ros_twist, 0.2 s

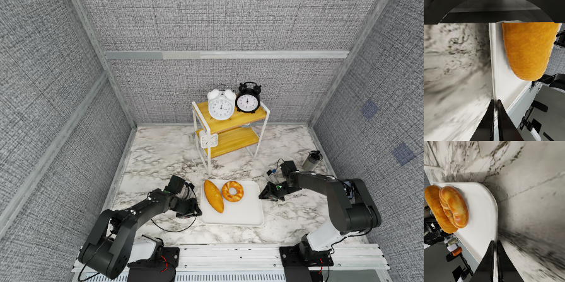R 243 -167 23, 1 65 -76, -3 -76 -65, 6. L 164 128 35, -3 -66 -75, -4 -75 66, 6. Camera -120 72 880, 64 0 -77, -1 -100 0

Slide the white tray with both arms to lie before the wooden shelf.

right_twist: {linear: {x: -0.003, y: 0.007, z: -0.005}, angular: {x: 0.00, y: 0.00, z: 0.00}}
right_gripper: {position: 0.000}
left_twist: {linear: {x: -0.001, y: -0.005, z: -0.011}, angular: {x: -0.01, y: 0.01, z: 0.01}}
left_gripper: {position: 0.000}
